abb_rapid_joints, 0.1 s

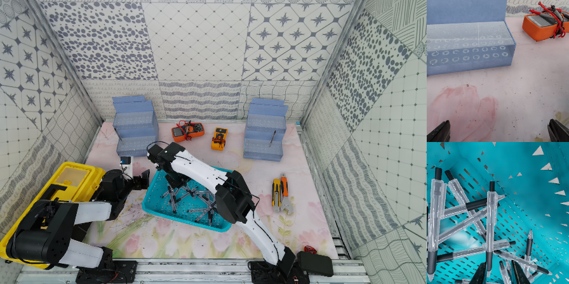R joints 54 138 131 -83 16 18, 318 47 92, 21 -15 -97, 55 -80 24, 23. L joints -6 85 20 39 0 -3, 371 264 77, 89 -11 -45, -9 -99 6, 93. Camera -115 -67 888, 63 0 -78, 0 -100 1
T_ROB_R: MoveAbsJ [54.1,137.7,131.5,-82.6,15.8,17.7], vmax, fine, tool0;
T_ROB_R: g_MoveTo 23.4;
T_ROB_L: MoveAbsJ [-6.4,84.6,20.2,39.2,0.3,-2.5], vmax, fine, tool0;
T_ROB_L: g_MoveTo 92.6;

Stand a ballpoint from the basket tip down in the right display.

T_ROB_R: MoveAbsJ [54.1,140.6,129.1,-78.6,16.3,14.0], vmax, fine, tool0;
T_ROB_R: g_MoveTo 24.0;
